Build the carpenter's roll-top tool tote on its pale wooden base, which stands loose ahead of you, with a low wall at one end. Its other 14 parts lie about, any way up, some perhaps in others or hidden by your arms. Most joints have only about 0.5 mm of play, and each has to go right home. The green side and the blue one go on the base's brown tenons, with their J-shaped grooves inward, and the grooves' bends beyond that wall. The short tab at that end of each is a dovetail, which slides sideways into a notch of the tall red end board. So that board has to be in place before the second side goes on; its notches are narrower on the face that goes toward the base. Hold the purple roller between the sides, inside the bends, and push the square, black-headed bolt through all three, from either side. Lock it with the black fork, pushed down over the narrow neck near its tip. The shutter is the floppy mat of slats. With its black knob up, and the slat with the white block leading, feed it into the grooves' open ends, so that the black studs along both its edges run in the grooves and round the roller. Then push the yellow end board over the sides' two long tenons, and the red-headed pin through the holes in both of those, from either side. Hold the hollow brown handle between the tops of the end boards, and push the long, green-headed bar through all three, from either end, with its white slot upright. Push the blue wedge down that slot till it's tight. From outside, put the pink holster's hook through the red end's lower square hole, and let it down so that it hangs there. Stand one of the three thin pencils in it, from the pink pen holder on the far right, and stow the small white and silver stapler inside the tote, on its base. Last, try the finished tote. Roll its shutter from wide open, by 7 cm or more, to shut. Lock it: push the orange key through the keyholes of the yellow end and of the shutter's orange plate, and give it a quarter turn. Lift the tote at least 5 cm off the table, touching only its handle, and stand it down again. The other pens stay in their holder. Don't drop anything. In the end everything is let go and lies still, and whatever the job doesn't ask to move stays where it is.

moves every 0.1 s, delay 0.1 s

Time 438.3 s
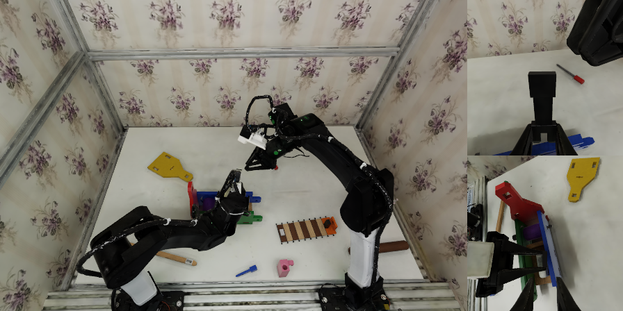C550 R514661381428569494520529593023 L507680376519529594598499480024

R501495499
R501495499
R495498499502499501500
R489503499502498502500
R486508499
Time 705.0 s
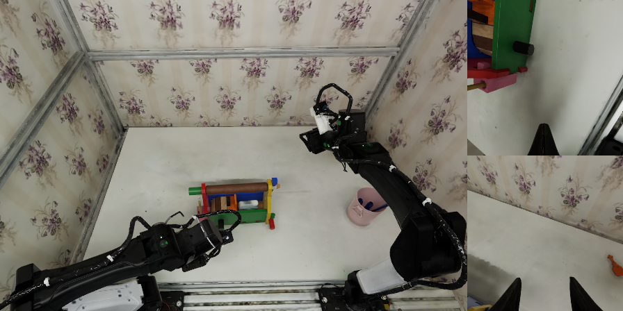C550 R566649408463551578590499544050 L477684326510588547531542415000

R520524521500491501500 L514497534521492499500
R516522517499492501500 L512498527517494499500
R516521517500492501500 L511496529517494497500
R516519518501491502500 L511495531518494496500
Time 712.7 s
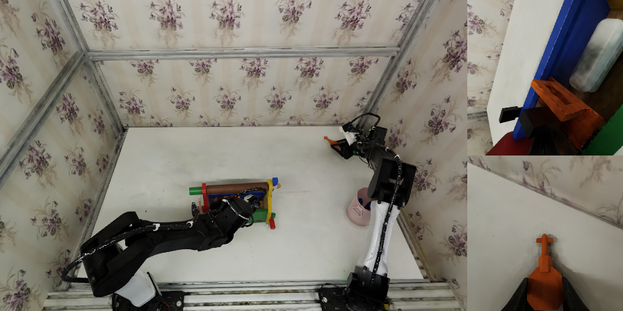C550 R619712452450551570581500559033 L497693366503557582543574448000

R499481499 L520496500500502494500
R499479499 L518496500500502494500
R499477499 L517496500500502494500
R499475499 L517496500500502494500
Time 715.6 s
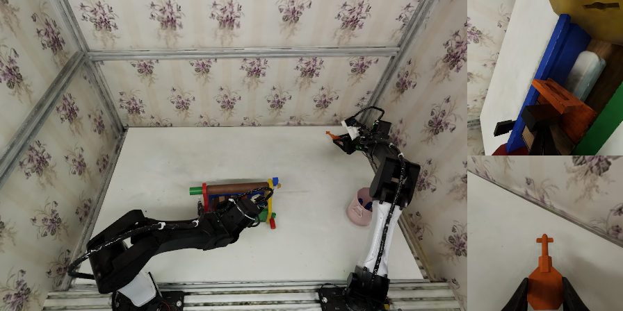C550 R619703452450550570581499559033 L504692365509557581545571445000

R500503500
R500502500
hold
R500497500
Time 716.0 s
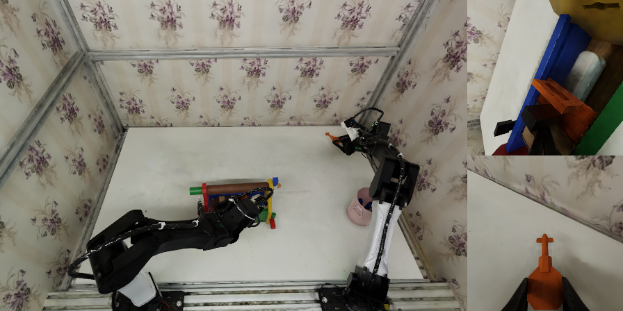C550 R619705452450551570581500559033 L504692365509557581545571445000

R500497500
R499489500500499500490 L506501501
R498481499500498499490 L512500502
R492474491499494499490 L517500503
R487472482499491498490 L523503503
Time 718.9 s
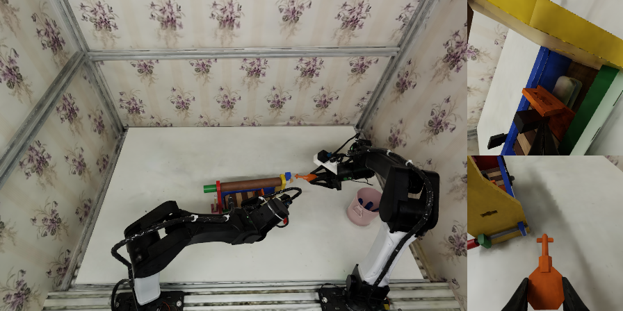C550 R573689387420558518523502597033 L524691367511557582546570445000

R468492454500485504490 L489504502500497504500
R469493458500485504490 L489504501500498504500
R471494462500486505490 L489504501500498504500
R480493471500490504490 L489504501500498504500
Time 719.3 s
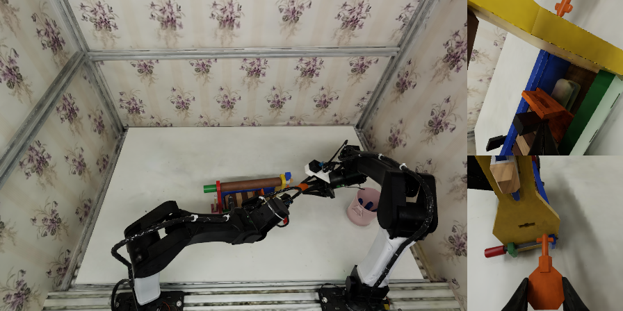C550 R562690376417556504506502600033 L524691367512557582546569445000

R484494477499492504490 L490503501500498504500
R485494482499493504490 L491503500500498504500
R484495483499493504490 L494502499
R482496483498492504490 L497501499
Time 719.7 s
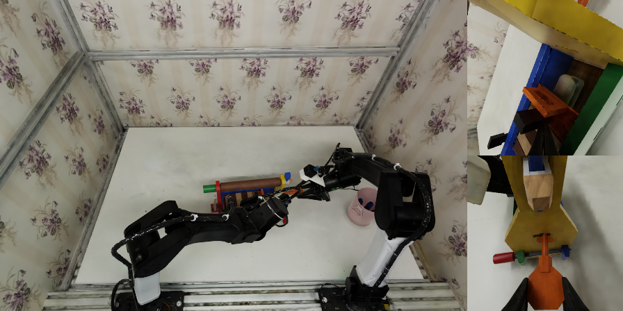C550 R559690374416555500500500600033 L522692367508557582545571446000

R482497483498493504490
R482497484497495504490
R481498484496496504490
R480499483495496504490 L502499500
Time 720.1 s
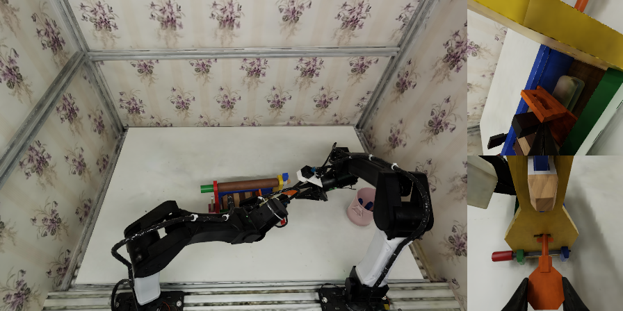C550 R556690374416555499497498600033 L521692367507557582545572446000

R481500483495497504490 L502499500
R486500484495498503490 L502499500
R489499484495498503490 L503499500
R490499484495498502490 L503499500
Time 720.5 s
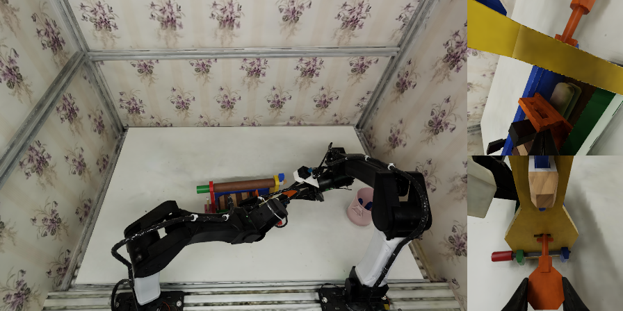C550 R554690374415553498496498600033 L521692367506557582544572447000

R490499484495497502490 L503499500
R490499484496497502490 L503499500
R491499484496497502490 L503499500
R491499484496497501490 L503499500
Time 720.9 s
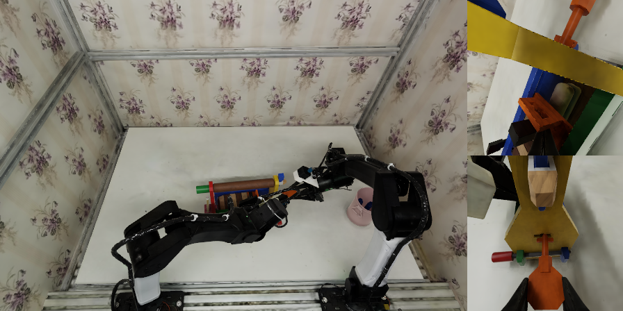C550 R553690374415553498497498600033 L521692367506557582544572447000

R491498484496497501490 L503499500
R492498484496497501490 L503499500
R491498484496497501490 L503499500
R492498484496497501490 L503499500
R492498484496497501490 L503499500
R491498484496497501490 L502499500
R492498484496497501490 L502499500
R494499489497498501490 L502499500
R497499493498499500490 L502499500
R500499497499500500490 L502499500
R502499501500501500490 L502499500
L502497497
L502495493
R501499500 L500493491
R501499500499500500490 L498491489
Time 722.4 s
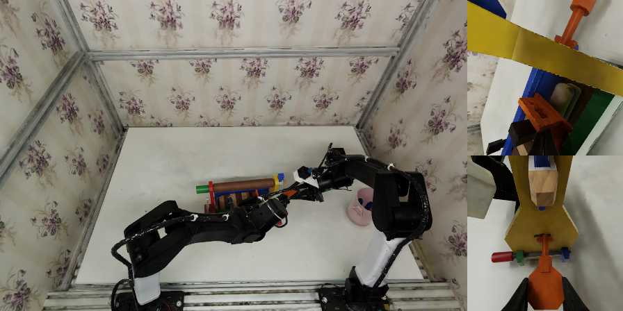C550 R553690374415552499497498600033 L521692367506557582545572447000

R501499500498500500490 L497489486500500501500
L496488484
R501499500497499500490 L492492488500499504500
R500499499496499500490 L489495493500498505500
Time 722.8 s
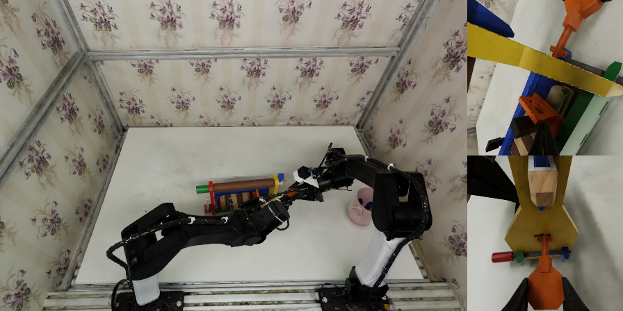C550 R553690374415552498497499600033 L523690363511557582547569445000

R500499499497499500490 L483497498500500506500
R500499499498499500490 L479498500500502506500
L476498501501505506500
R500499499498499500490 L477497504502507506500
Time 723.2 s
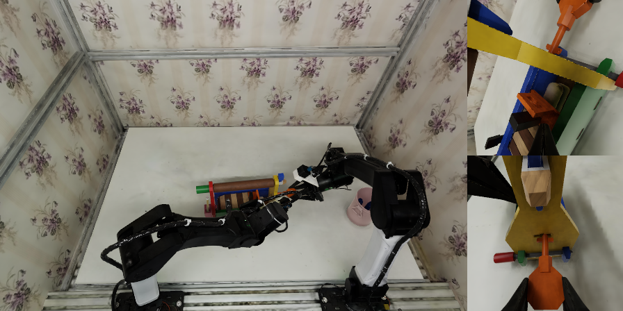C550 R553690374415552496497502600033 L522690362513558580546569443000

R499499499497499500490 L479496506502508505500
R499499499497499500490 L482496506502509505500
R499499499497499500490 L483496505502510505500
L484496504502511505500
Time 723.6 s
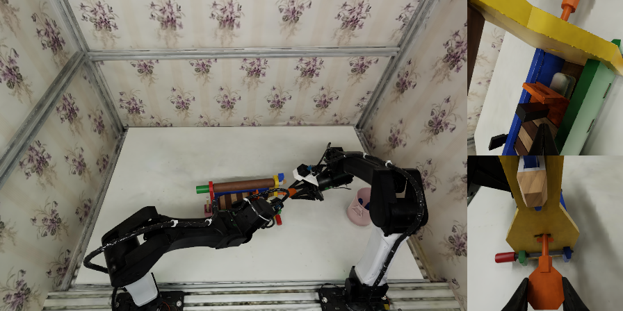C550 R553690374415552494496505600033 L516690364520558579540569439000

R499500498497499500490 L484497504502511505500
R499499499 L484497504502511504500
R498500498497499500490 L485498504502511504500
R498500498497499500490 L485499503502511504500
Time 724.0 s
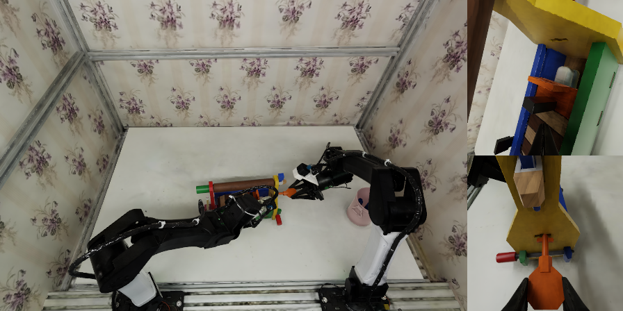C550 R553690374415552493496506600033 L513689365528557577534569436000

R498500498497499500490 L490501505502508504500
R498500498497499500490 L494503506502505504500
R498500498 L497504506501503504500
R498500498 L496507506501501505500
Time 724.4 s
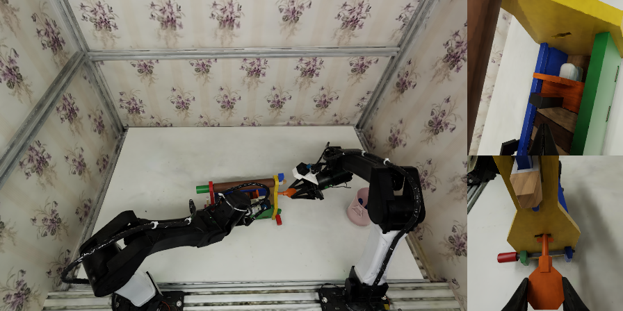C550 R553690374415553492495508600033 L512689367535556575530570435000

R498500498498499500490 L495511507500500506500
R498500499 L495513508500499507500
R498500499497499501490 L494512506499498506500
L493508505500498506500
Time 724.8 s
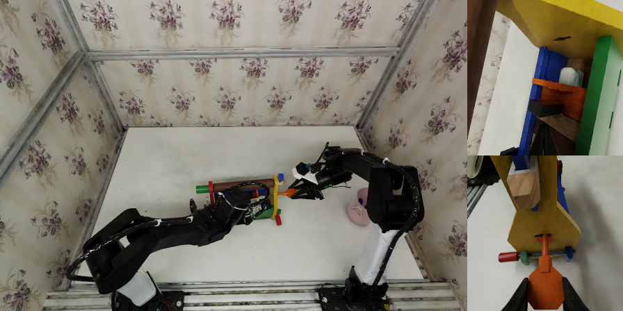C550 R553690373416553490495510599033 L513690368536556575529570434000

R499500499497499500490 L493504505500498505500
L493503505501498505500
R499500499497499500490 L493503504500498505500
L493504504500498505500
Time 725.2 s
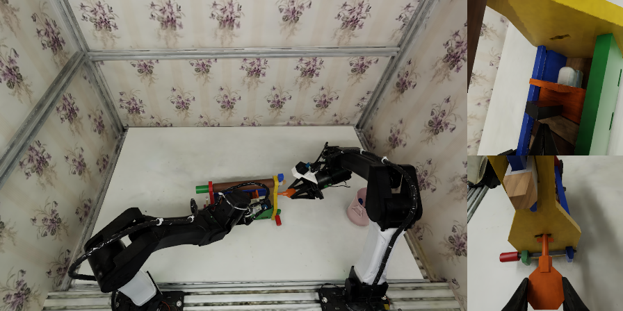C550 R553690373416552488494512599033 L513691368536556575528570434000

R500500500497500500490 L494504504500498504500
R500500500497500500490 L495504502500498504500
R500500500497500500490 L495504501500498504500
R500500500497500500490 L496502500
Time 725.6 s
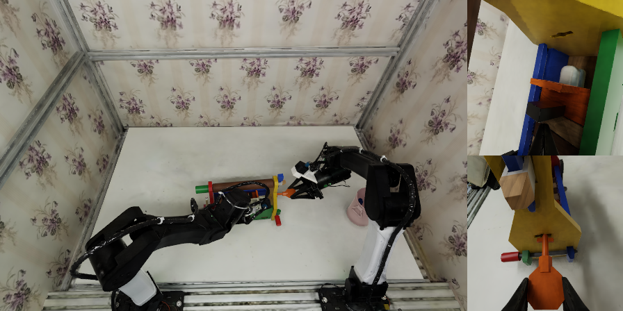C550 R553690373416552487493515599033 L512691369534556575527571435000

L498501500
R500499500497499500490
R499500500
hold
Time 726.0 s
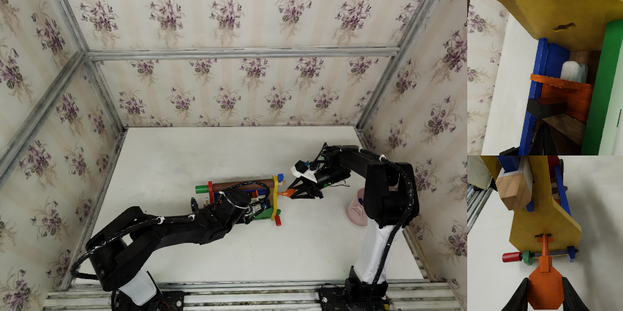C550 R553690373416552484493518598033 L511691369532557576526571435000

R499499500498499500490
hold
R500499500497500500490
hold
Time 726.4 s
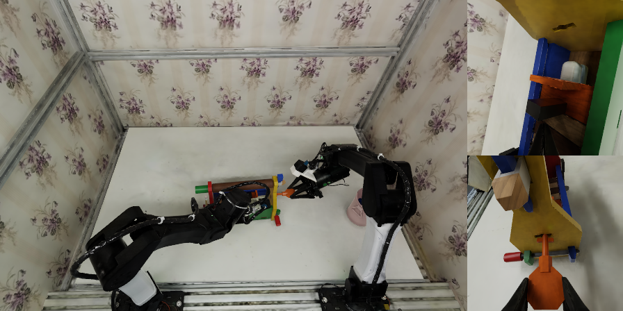C550 R552690373416551483492519598033 L511692369532557576526571435000

R501500500497500500490
R501499500497500500490
R500499500497500500490
R500499500497500500490
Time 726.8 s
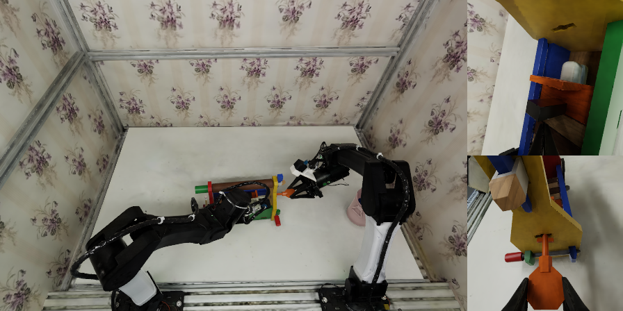C550 R552690373416551482492522597033 L511692369532557576526571435000

hold
R500499500497499500490
hold
R500499500497499500490
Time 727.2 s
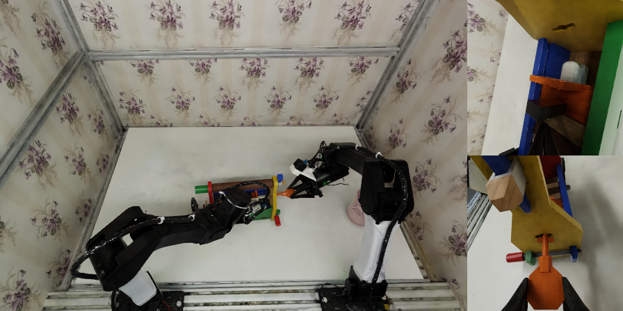C550 R552690373416551480491524597033 L511692369532557576526571435000

hold
hold
R500499500498500500490
R500500500497500500490
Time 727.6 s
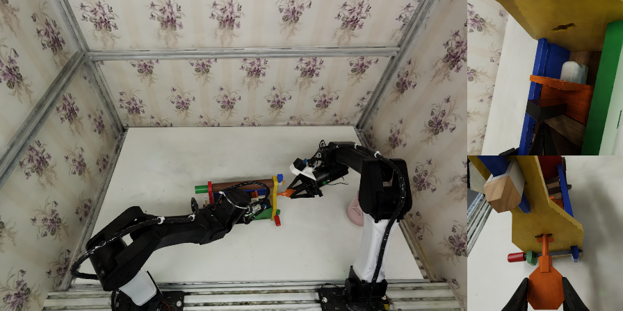C550 R552690373417550478490527596033 L511692369532557576526571435000

R501500502
R501500502
R501500502
R501500502
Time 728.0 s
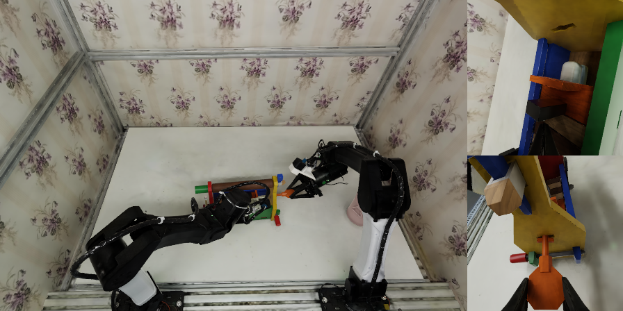C550 R552690373417550477490529595033 L511692369532557576526571435000

R501500502
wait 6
R500500500500501501490 L505501499500501499500
R498500499500502501490 L509502498500502499500
R498500499 L512501499
R498500499 L513499499
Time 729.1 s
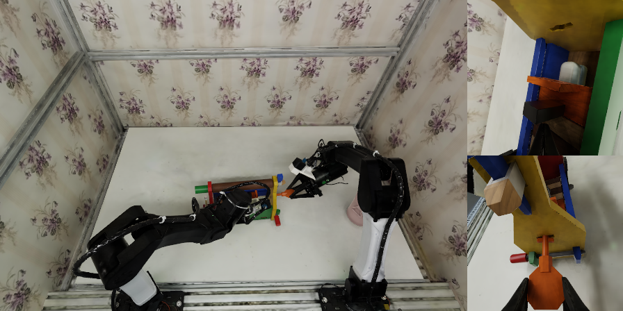C550 R552690373417550476490529595033 L511692369532558575526571435000

L516497500
R498500499 L516497501
R497499499 L518498501
R497499499 L518498501
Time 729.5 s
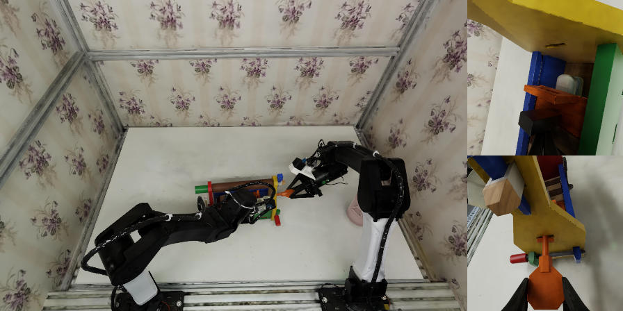C550 R552690373416549477491530595033 L516692370533557575525571434000

R497498499 L518498500
R497498499501501501490 L517499500
R497497499 L512500499
R498497499 L510500498
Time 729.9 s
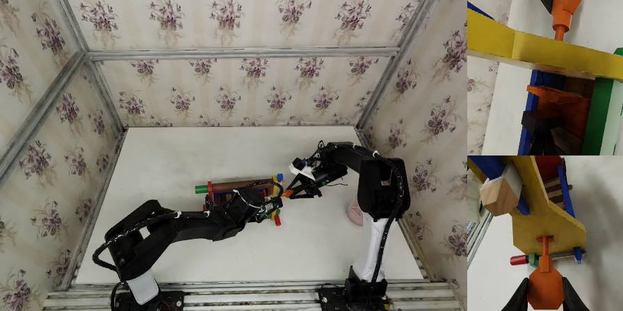C550 R552691373416548477492531595033 L522692371533557575526571435000

R498497499 L508500498
R498497499 L509500498
R498497499 L510501498
R498497499 L510501498
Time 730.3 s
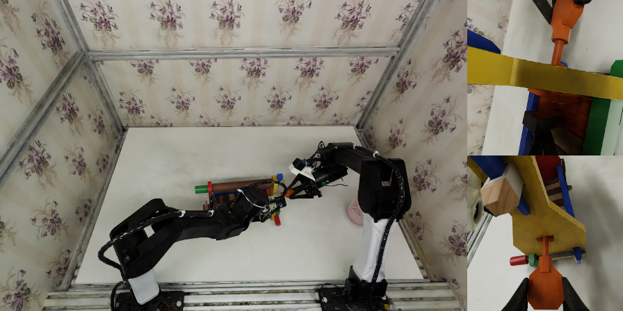C550 R552691373415549478492530595033 L524692371533556575526571435000

R498498499 L509502498
R498498500 L506501498
R498498499 L506500497
R498498499 L506500497
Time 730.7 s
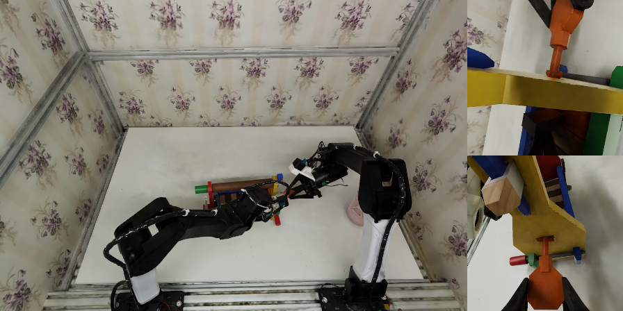C550 R551691373415549478493529595033 L525692372532557576526572435000

R499498499 L506500496
R499498499 L506499496
R499498499 L506499496
R499498499 L506499497
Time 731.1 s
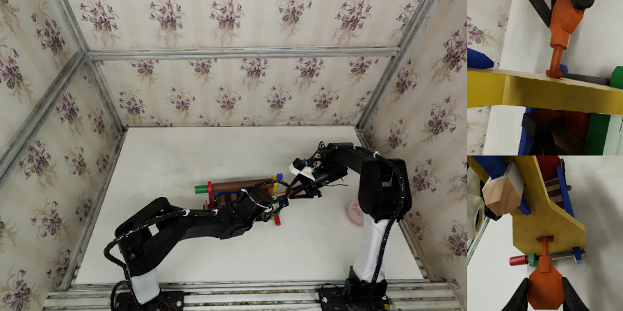C550 R551691373415549479492529595033 L525692372531557576526572436000

R499498499 L506499497
R499498499 L505500497
R499498499 L505499497499503499500
R499498499 L505499497499503499500
R499498499 L505499497
R499498499 L505499498
R499498499 L505500498
R499498499 L505499498
R499498499 L504499498
R499498499 L504499498
L504499498
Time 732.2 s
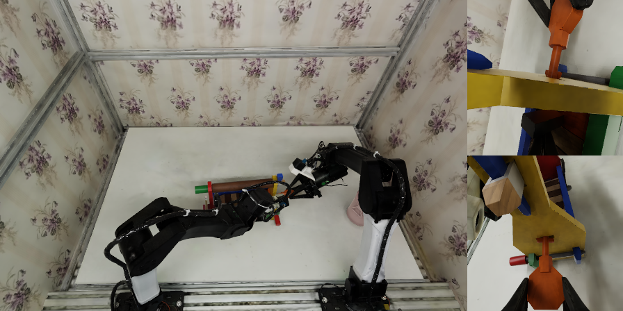C550 R551690373416549478492529595033 L525692371531557576526572435000

L504499498
L504499498
L504499498
L504499499
L504499499
R499498500502499501490 L504499498
R499498499504499501490 L504499499
R499499500506499500490 L504499499
R499499500509499500490 L504498499
R499500500510499501490 L503498499
R499500501510500502490 L503497500
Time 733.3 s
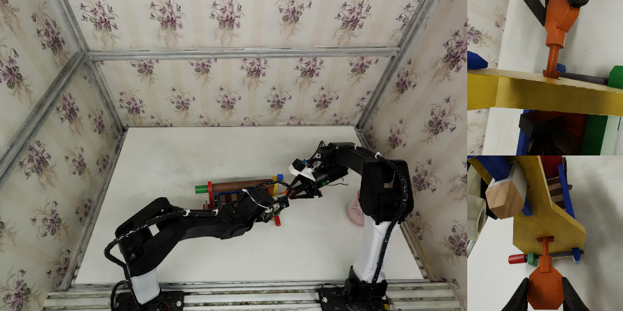C550 R552690372417552480492525597033 L525693371531558575525571435000

R499501503510500502490 L503497500
R499501503511500502490 L503497501
R499501504511499502490 L502497501
R499501504512499502490 L502496501
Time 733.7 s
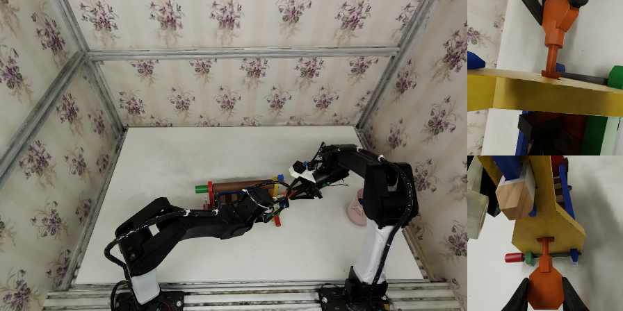C550 R552690372417554484491516598033 L525693371532558575525571434000

R499502504512499502490 L502496501
R500502504513500502490 L502496501
R500502505510500502490 L502496501
R500502505507500502490 L502496502
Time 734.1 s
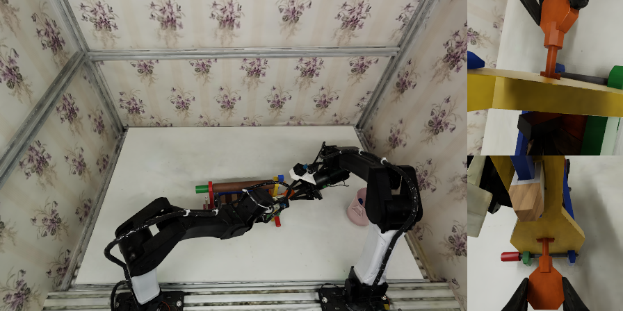C550 R552690372417555487491509599033 L526693371532559574524571434000

R498502506505500502490 L501496502
R496502506505500503490 L501496502
R494502505504500503490 L501496502
R492501505504500503490 L501496502
R491501505504500503490 L501496502
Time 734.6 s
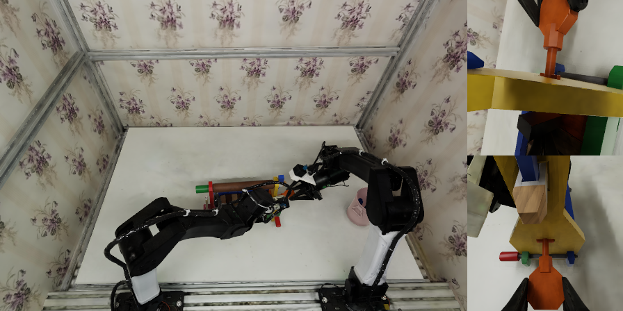C550 R551690372418555488490507599033 L526693370532559574524571433000

R489501504504500503490 L501496502
R488501503503500504490 L501496502
R486501503502500505490 L501496502
R486501503501501505490 L501496502
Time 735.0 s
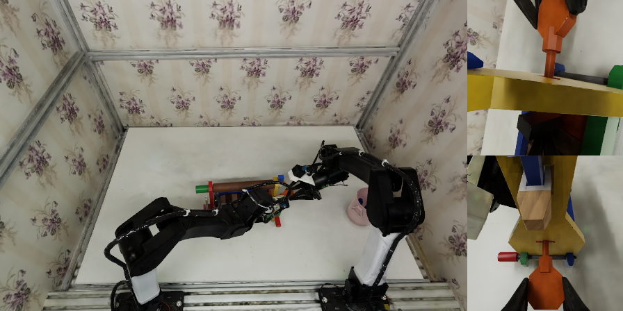C550 R550690372418556488489504599034 L526693370532559574524571433000

R489502503501502505490 L501496502
R487502504501501505490 L501496502
R485502504501501505490 L501496502
R485502504501500505490 L501496502
